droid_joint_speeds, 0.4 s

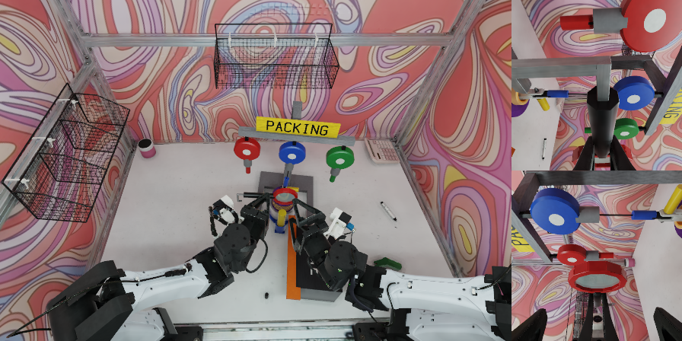R joints 64 67 25 41 40 90, 247 -42 249, 91 41 -1, -1 -1 -100, 91. L joints -56 76 30 46 -31 -90, 291 30 250, 91 -42 0, 0 0 100, 14. Camera -114 67 872, 63 -1 -78, -2 -100 0

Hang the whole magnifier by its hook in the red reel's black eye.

[0.00, 0.00, 0.00, 0.00, 0.00, 0.00, 0.05, 0.01, 0.00, 0.00, -0.02, 0.03, 0.01, 1.00]
